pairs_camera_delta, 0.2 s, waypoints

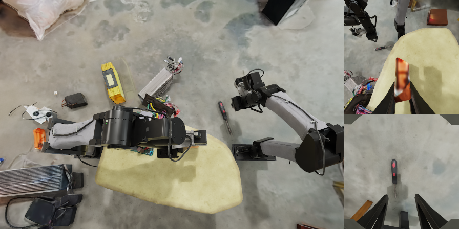R 338 -55 877, -4 8 100, 97 -24 6, 58. L 38 89 535, 61 25 75, -2 96 -29, 24. Camera 985, -1 -29 -96

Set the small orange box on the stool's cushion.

R: position x=+0 y=+0 z=+0 rotation rx=+0.1 ry=+0.1 rz=+0.0 grip=+1 | L: position x=+0 y=+3 z=+10 rotation rx=+0.0 ry=-0.7 rz=+0.2 grip=-24
